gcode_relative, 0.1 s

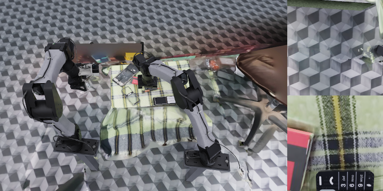R 375 7 17, 20 3 -98, 16 -99 0, 57. L 265 304 161, 6 -27 -96, -97 -26 1, 70. Camera -285 -48 1015, 51 6 -86, 11 -99 0

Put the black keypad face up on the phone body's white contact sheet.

T1 G91 G1 X-0.5 Y0.0 Z0.2 A0.0 B0.0 C0.0 S56.0
T2 G91 G1 X0.0 Y0.0 Z0.0 A0.0 B0.0 C0.0 S70.1
